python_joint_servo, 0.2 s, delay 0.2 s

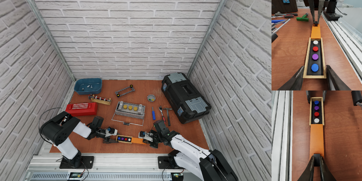R joints 31 57 14 -19 -30 -44, 126 -129 34, 8 64 -76, 99 -14 -1, 14. L joints -27 99 16 26 57 51, 151 66 17, -12 -89 -45, -99 14 0, 44. Camera -123 -59 886, 64 0 -77, 0 -100 1
right.servo_j([0.539, 0.991, 0.243, -0.333, -0.528, -0.768])
right.gripper.move(0.014)
left.servo_j([-0.478, 1.729, 0.283, 0.455, 1.001, 0.884])
left.gripper.move(0.044)

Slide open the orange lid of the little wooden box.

right.servo_j([0.536, 0.989, 0.241, -0.332, -0.530, -0.771])
right.gripper.move(0.010)
left.gripper.move(0.040)
